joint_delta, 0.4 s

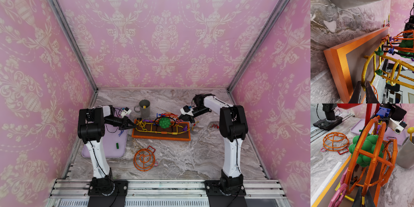R joints 11 126 94 -70 -67 -110, 353 -86 127, -24 89 -39, 95 30 10, 5. L joints 8 123 75 -57 62 25, 348 200 61, -1 -88 -47, -14 -46 88, 8. Camera -120 58 882, 63 0 -78, 0 -100 0

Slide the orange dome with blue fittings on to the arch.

R501501502508509506495 L500499499500500500499
